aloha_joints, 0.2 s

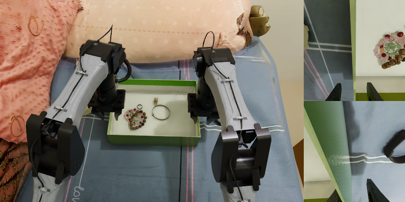R joints 10 148 142 -95 0 9, 443 -154 54, -18 -2 -98, 1 -100 2, 36. L joints -12 145 140 -95 3 -15, 430 129 66, -19 -1 -98, 5 -100 0, 40. Camera 55 -28 794, 52 4 -86, 7 -100 0
[-0.210, 2.532, 2.441, -1.664, 0.049, -0.256, 0.44, 0.170, 2.577, 2.482, -1.656, -0.005, 0.156, 0.40]

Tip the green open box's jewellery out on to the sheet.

[-0.209, 2.571, 2.446, -1.660, 0.040, -0.252, 0.00, 0.184, 2.585, 2.465, -1.666, -0.025, 0.147, 0.00]
